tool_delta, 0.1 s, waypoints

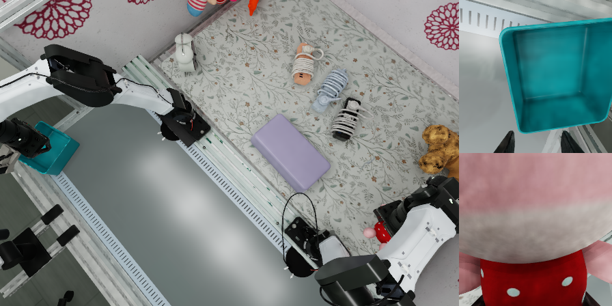R 444 745 -30, 20 93 -30, 29 -35 -89, 64. L -556 734 217, -9 99 7, -83 -11 55, 40. Camera 863, 0 97 25, 100 0 0

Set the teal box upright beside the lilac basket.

R500501501500500500460 L510490511507500492500
